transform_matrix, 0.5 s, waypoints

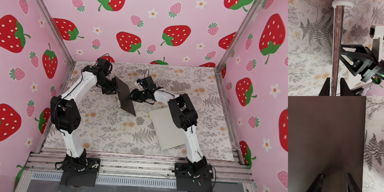R 411 72 58, 9 80 -59, 18 -59 -78, 39. L 394 142 155, 14 -44 -89, 28 -84 46, 16. Camera -145 -46 972, 53 3 -85, 5 -100 0
right matrix: 0.980 0.182 0.086 0.411 0.040 -0.593 0.804 0.072 0.197 -0.784 -0.588 0.058; gripper: 0.039
left matrix: 0.951 0.278 0.138 0.394 0.310 -0.842 -0.441 0.142 -0.006 0.463 -0.887 0.155; gripper: 0.016

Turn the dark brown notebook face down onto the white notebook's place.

right matrix: 0.984 0.172 0.055 0.404 0.061 -0.604 0.795 0.071 0.170 -0.778 -0.605 0.040; gripper: 0.038
left matrix: 0.948 0.295 0.121 0.390 0.319 -0.865 -0.387 0.140 -0.009 0.405 -0.914 0.146; gripper: 0.017
